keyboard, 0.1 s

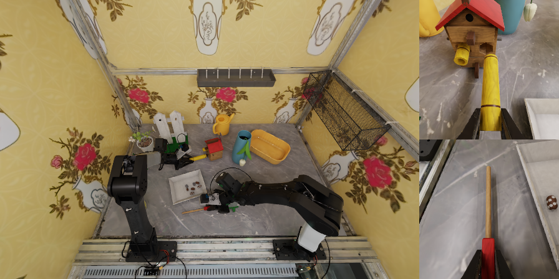R -8 775 227, -68 72 -14, -18 3 98, 14. L -112 744 474, 83 49 26, 31 -1 -95, 21. Camera 802, -1 77 64, 100 1 0

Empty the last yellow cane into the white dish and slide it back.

R> f2 x14 L> x21
